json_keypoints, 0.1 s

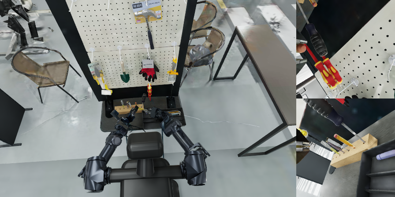R 539 -17 209, 53 72 -45, -83 31 -47, 4. L 535 62 260, 86 -50 -8, -25 -56 79, 26. Camera -159 -25 1448, 55 -1 -84, -6 -100 -3
{"right": {"points": [475.8, -104.2, 262.3, 548.8, -21.0, 214.4, 529.0, -13.6, 203.2]}, "left": {"points": [432.3, 122.5, 270.2, 529.6, 49.0, 278.4, 541.2, 75.0, 241.8]}}

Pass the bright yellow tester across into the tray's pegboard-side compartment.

{"right": {"points": [480.6, -113.2, 262.0, 550.4, -33.8, 204.4, 533.6, -28.6, 194.8]}, "left": {"points": [422.7, 141.3, 267.8, 519.9, 66.9, 272.2, 531.6, 95.8, 235.3]}}
